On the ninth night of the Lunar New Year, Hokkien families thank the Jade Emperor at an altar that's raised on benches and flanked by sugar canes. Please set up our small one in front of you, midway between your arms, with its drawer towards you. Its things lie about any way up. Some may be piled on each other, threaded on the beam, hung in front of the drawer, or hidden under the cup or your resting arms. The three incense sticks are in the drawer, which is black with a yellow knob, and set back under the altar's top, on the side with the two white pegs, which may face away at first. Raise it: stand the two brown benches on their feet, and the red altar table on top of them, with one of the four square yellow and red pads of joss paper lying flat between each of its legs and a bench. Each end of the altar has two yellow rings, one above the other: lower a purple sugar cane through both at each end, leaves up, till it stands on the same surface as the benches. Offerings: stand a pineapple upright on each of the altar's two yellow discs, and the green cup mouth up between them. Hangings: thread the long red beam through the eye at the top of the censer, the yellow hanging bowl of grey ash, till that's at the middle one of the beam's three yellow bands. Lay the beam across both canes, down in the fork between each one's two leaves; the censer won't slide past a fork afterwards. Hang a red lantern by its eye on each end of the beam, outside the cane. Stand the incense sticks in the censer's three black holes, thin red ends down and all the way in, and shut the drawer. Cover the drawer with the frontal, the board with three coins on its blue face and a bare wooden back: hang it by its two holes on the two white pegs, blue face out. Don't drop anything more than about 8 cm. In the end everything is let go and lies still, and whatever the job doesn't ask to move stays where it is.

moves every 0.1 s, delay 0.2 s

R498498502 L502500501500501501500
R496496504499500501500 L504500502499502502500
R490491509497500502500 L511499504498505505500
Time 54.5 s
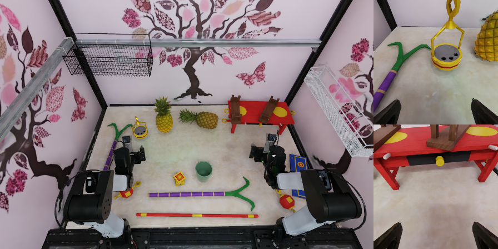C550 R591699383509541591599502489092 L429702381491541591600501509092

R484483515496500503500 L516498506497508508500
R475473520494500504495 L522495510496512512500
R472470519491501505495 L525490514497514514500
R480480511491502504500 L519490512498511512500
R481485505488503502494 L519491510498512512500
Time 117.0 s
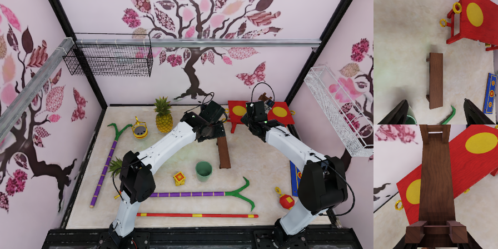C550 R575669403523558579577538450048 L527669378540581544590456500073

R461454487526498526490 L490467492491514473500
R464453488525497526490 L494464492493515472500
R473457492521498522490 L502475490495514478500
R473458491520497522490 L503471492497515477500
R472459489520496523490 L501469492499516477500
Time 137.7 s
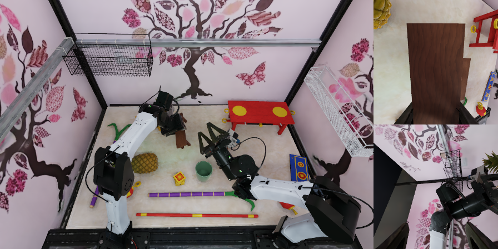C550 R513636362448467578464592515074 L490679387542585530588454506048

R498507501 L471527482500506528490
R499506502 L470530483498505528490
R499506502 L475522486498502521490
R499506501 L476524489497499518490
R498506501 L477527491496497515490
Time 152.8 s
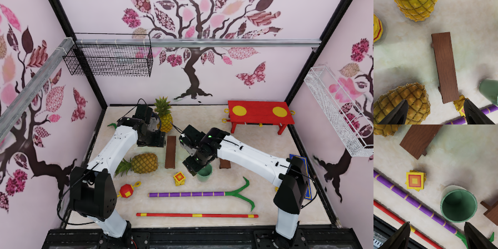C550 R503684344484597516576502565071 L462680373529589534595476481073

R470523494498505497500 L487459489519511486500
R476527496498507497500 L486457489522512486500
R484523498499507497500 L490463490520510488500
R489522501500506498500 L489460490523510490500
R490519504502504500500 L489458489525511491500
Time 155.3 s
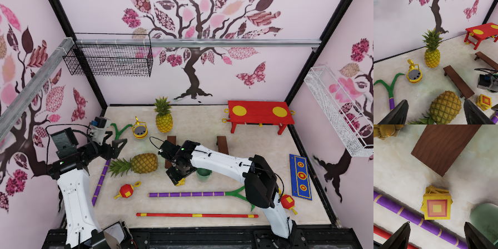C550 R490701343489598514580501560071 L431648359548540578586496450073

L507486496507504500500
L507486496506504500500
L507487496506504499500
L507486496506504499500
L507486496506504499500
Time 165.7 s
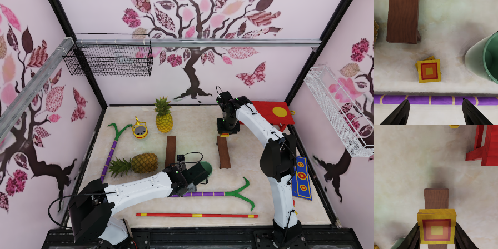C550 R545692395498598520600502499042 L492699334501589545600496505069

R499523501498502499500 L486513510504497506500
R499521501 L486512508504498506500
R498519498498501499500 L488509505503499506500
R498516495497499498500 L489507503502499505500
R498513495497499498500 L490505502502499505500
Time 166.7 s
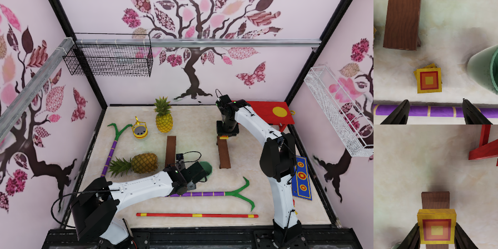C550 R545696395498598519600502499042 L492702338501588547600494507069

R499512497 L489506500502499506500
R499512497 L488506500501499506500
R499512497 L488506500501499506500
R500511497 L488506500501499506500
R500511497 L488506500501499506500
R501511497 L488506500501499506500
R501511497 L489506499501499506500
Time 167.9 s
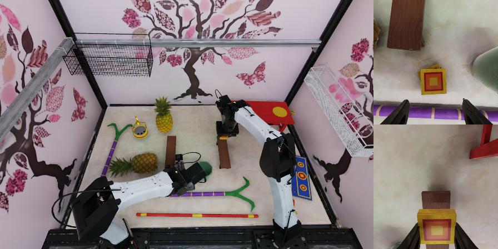C550 R544696395498598519600502499042 L490703338499588548600497508069

R500510498 L496500501
R500510498 L497500501
R500510498 L497500501
R501509498 L497500501
R501506499 L497500501
R501502501 L497500501
L497500500
L498500500
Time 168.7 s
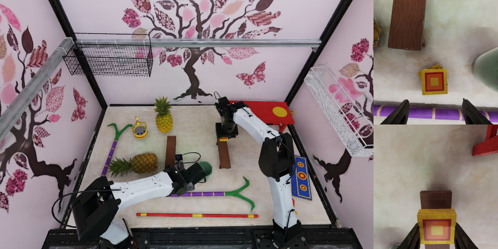C550 R544699394499599517600501500042 L490703338498588548600498508069

hold
hold
hold
hold
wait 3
R500501501 L500502501
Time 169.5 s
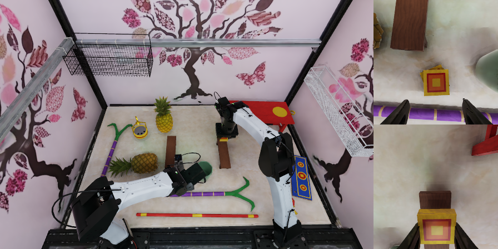C550 R545699394500599517600501500042 L489703338497587548600499508069

R499504501 L500505503
R499508500 L500509506501499500500
R499511499 L501512509501498500500
R500512498 L502512509
R500510498 L503511508
R499509498 L503508508501499499500
R500510497 L504508508
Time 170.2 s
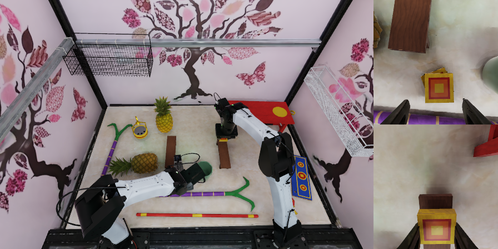C550 R544701395499598518600501500042 L488707339495588548599500510069

R500509497 L503508508
R500510497 L503508507501499499500
R499510497 L503507506
R500508497 L503505505
R500505498 L502503503
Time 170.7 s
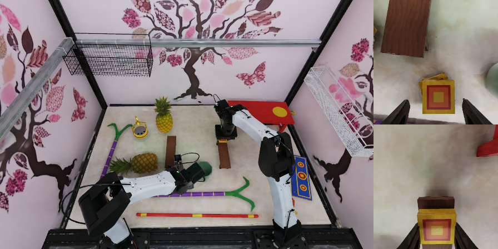C550 R544704395499598518600501500042 L488710341494587548599500512069

R500504498 L502502503
R500504497 L502502502
R500504497 L502501502
R501504497 L501501502
R501504497 L501501502
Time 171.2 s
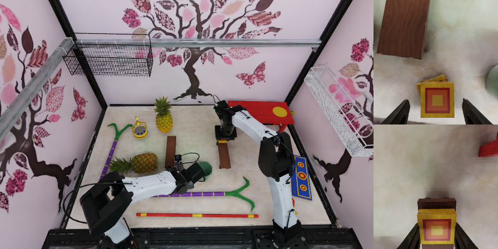C550 R544704395499598518600501500042 L488711342495587549599499512069

R501504497 L501501502
R501504496 L501501502
R501504496 L501501502
R501504496 L501501501
R501503497 L501502501
R501503497
R500503497
R500502497
R500502497
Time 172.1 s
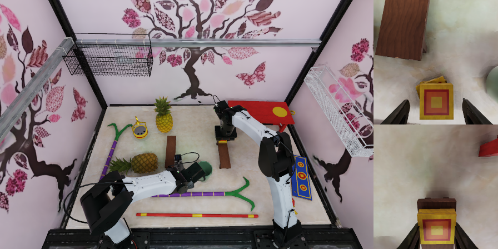C550 R544705395499598518600501500042 L489711342495587549599499512069

R500502497
R501502498
R501502498
R501502498
R501502498
R501502497
R501502498
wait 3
L500500500500500500495
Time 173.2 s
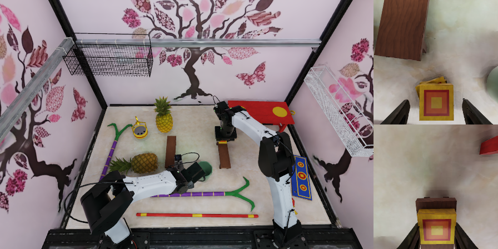C550 R544705394499599517600501500042 L489711342495587549599499512069

L501500500500500500495
L501500500500500500492
L501499500500500500492
L501499500500500500492
L501499500500500500492
L501499500500500500492
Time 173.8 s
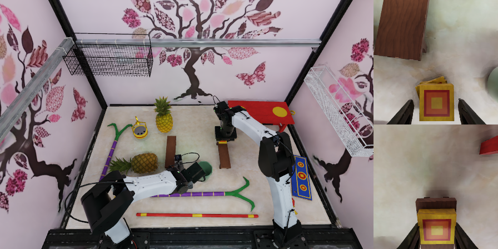C550 R544705394499599517600501499042 L489711342495587549599499512056

L501499500500500499492
L501498500500500499492
L501498500500500499492
L501498500500500499492
L501498500500500499492
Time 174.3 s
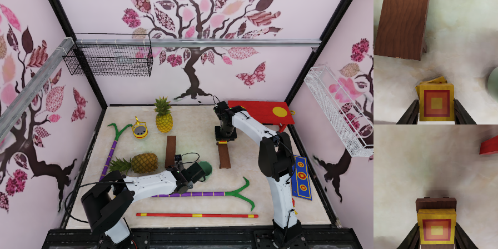C550 R544705394499599517600501499042 L489711342495587549599499512043

L501498500500500500495
L501498500500500499495
L501498500500500499506
hold
hold
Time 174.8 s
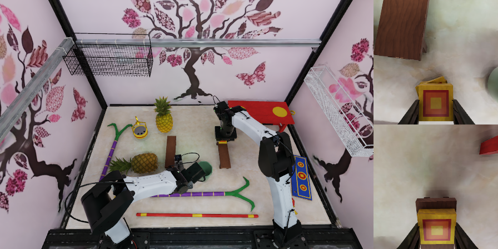C550 R544705394499599517600501499042 L489711342495587549599499512041

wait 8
R500500499500500500527
R500500499500500500527
R500499500500500500516
R498496502
R498495503
R498495503
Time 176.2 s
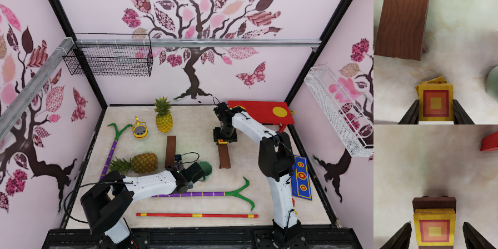C550 R545707393500599516600500499068 L489711342495587549599499512041

R498495503 L500496500
R498495503 L500491500
R498495503 L500481500
R498495503 L501471501
R498495503 L501463504
R498496502 L499461506499501501500
R499498501 L494466514498502503500
L491470522497503505500
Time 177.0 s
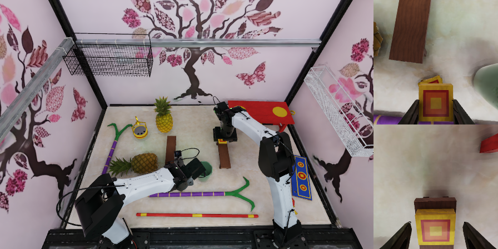C550 R544706394500599517600501499068 L490700344497587550599496512041

L490479521497503505500
L491487526497504505500
L491497530495504506500
L492502530495504506500
L494503534496504505500
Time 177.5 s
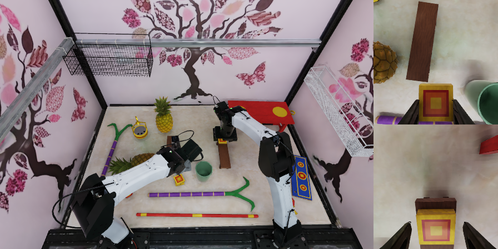C550 R544706394500599517600501499068 L486689354496587549599498513041

L495503535496506503500
L496503534497505502500
L495504537498506501500
L497504539499507500500
L499503541500507499500
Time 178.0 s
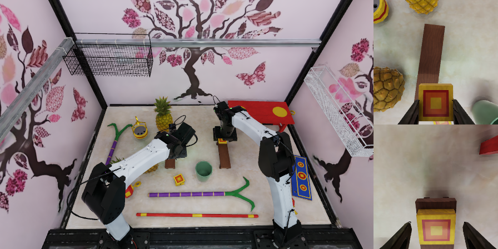C550 R544705394500598517600501499068 L482688367493588547599501512041

L500503545502507498500
L501504547504508497500
L501504546504508497500
L500508546505508497500
L501510542505508497500
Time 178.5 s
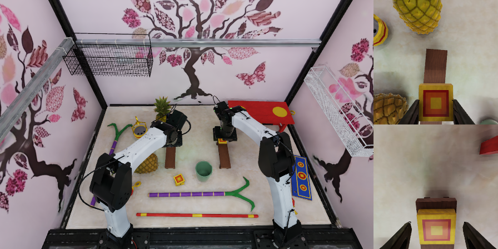C550 R544705394500598517600501499068 L478688382496588547600500507041

L503510535504508498500
L505514523503506499500
L507516513502505499500
L507518507501503499500
L505522503
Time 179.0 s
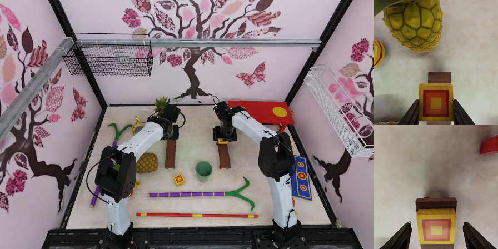C550 R544705394500599517600501499068 L475691393501587550600498501041

L503523502
L503522502499502500500
L504521503
L504518503
L504513503500501501500
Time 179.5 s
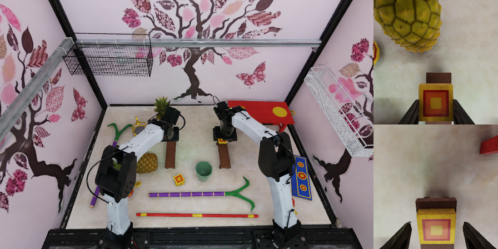C550 R544705394500599517600501499068 L475695392502587549600498500041

L504509502
L504508502
L504508502
L503508502
L503508502
L502508503
L502508503
L502508503
L502508503
L502508503
L502507502
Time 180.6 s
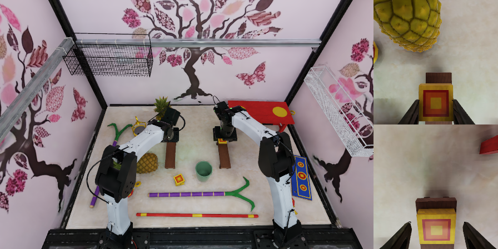C550 R544705394500599517600501499068 L475696392502587549600498500041

L502503502
hold
hold
hold
R500495499
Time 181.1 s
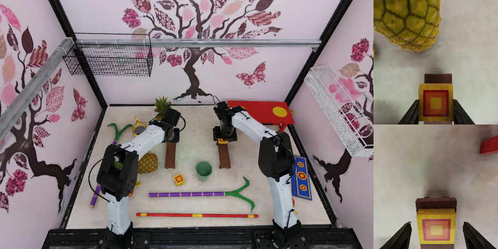C550 R544705394500599517600501499068 L476698393501587549600499500041

R500491498
R500480497
R500471495
R495466487501501499500
R491466478501502499500
R485470468501503498500
R481475464501505497500
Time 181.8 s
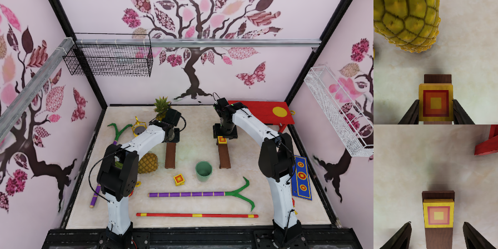C550 R542697392500598518600501499068 L476698393501587549600499500042

R483483463501506497500
R484490461501506496500
R486494462502507497500
R485492464503507497500
R483491465505506499500
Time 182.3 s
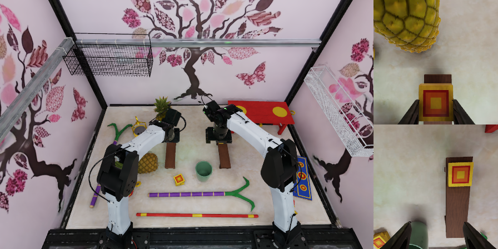C550 R531689377502598520600499498068 L476698393501587549600499500042

R482491467506505500500
R482493467507504500500
R480493470508503501500
R478494471509502502500
R478495471510501503500
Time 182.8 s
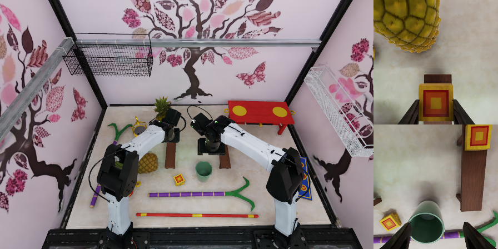C550 R522686363502597524600499497068 L476698393501587549600499500042

R476496473511501503500
R474497475511500504500
R472498477512500504500
R483499487509501503500
R482504489509501502500
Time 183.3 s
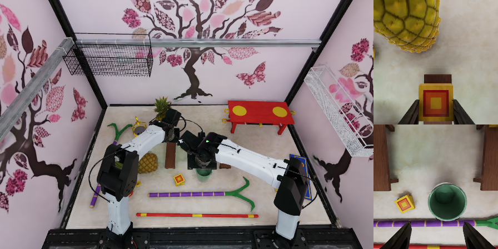C550 R511684348498594533600502501068 L476698393501587549600499500042

R479509489509500502500
R474513485510499501500
R478513487508499500500
R478522492508500499500
R478532496508501498500
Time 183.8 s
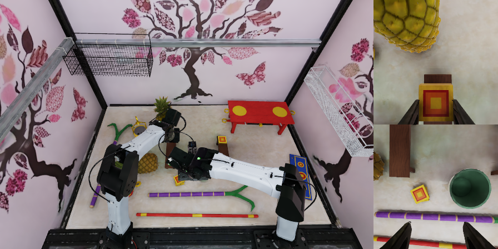C550 R499684337491591541600506508068 L476698393501587549600499500042

R474538496509500497500
R480532497507500497500
R486533501507501497500
R492532508506502497500
R494535510506502497500
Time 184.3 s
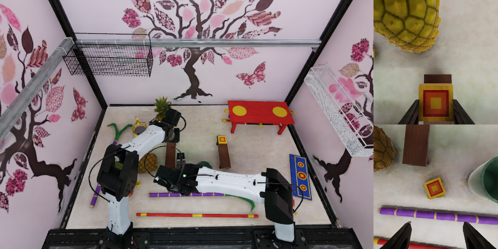C550 R491693333492588546599504511068 L476698393501587549600499500042

R497531509505502496500
R501527511504501497500
R502521513504501497500
R504520514503501497500
R504520514503501497500
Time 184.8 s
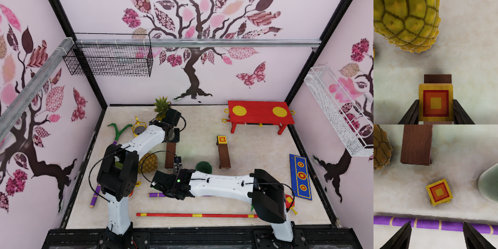C550 R488700335493587549599503510068 L476698393501587549600499500042

R506521515502500496500
R508521515502500495500
R507519513502500495500
R505515508501500496500
R503511505500500497500
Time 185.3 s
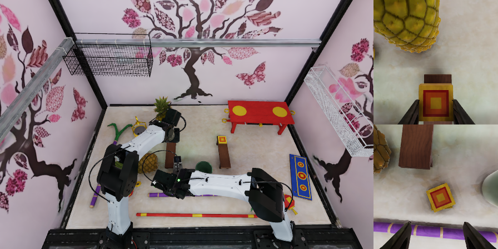C550 R488703337492586550599503510068 L476698393501587549600499500042

R504511505
R504511505
R504511505
R504511505
R504511505
R503510504
R503508503
R501504502
R501502501
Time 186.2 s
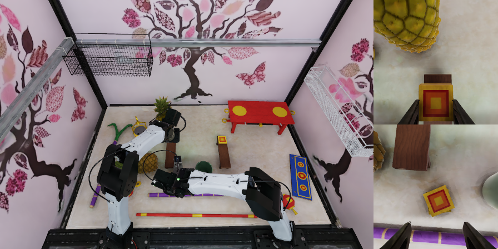C550 R488705338494587549600502509068 L476698393501587549600499500042

R501502501
R501502501
R501502501
R501502501
R501502501
R501502501
R501502501
R501502501
R502502501
R502502501
R502502501
R502501501501498499500
R503501501501497499500
R504499501501493499500
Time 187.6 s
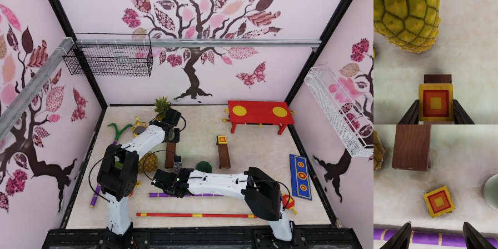C550 R488706338494587550599501510068 L476698393501587549600499500042

R503495503502490499500
R501491504502485500500
R498485505501481503500
R495482504500480505500
R492482504500480507500
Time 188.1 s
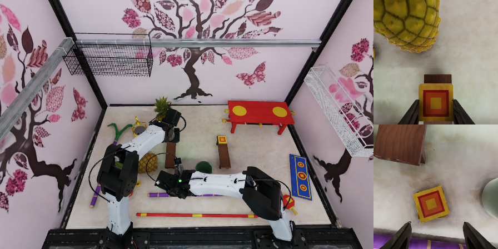C550 R492710339494587549597494522068 L476698393501587549600499500042

R490484502500482507500
R490486500500484507500
R490485499500487507500
R490483498500490507500
R490482498500493507500
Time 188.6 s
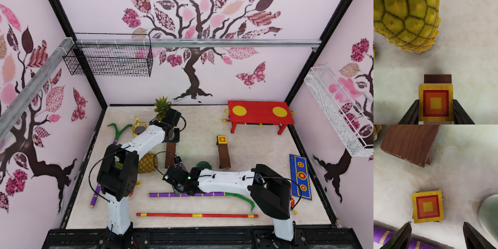C550 R493710341485588545591495540068 L476698393501587549600499500042

R490483498501496506500
R492484498500498506500
R493484498500498506500
R493484498500498506500
R494484499500499506500
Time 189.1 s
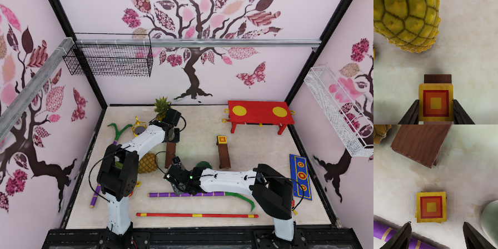C550 R492710341482588545590496544068 L476698393501587549600499500042

R494484499500499506500
R494485499500499505500
R494484498500499505500
R494484498500499505500
R494484498500499506500
R494484498500499506500
R494484498500499505500
R493487500500499505500 L500503500
R493489501501499506500 L500506499
R491494504501499506500 L500510499
R491498505500499505500 L500513498
R491500505500499505500 L500515497
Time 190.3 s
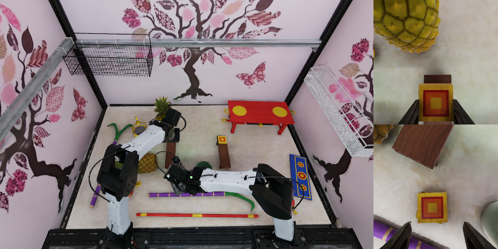C550 R491710341480587545589497545068 L476697394501587550600499499042

R491503504500499504500 L500515497
R491506503499499503500 L500514497
R492507503499499503500 L499514497
R492506503499499503500 L499513496
R492503503499499504500 L498514496
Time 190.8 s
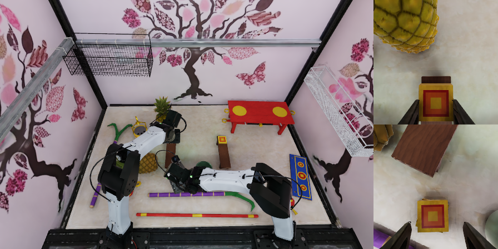C550 R491712343480587546589498545068 L477700394502587550600499499042

R492502502499499504500 L499514496
R492501500499499503500 L499512496
R493500499499499503500 L499510497
R494500498499499503500 L498508497
R493498499499499503500 L498508497
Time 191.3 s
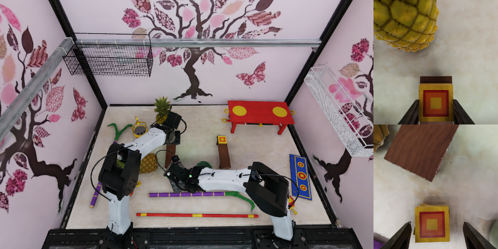C550 R490714345479587546590498544068 L477702393502587550600499499042

R494498498499499503500 L498508496
R494498498499499503500 L497508496
R495498498 L497508496
R495498498 L497508496
R495498498 L497508496
R495498498 L497508496
R495498498 L498507496
R495498498 L499504498
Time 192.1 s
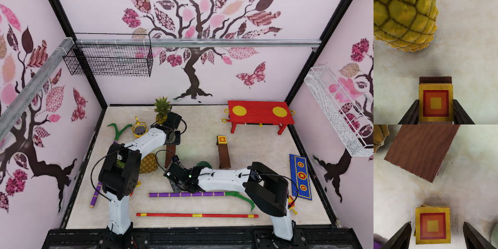C550 R490714345478586546590499544068 L477703393502587550600499499042

R495498498 L499502500
R495498498
R496498498
R497498499
R498498499
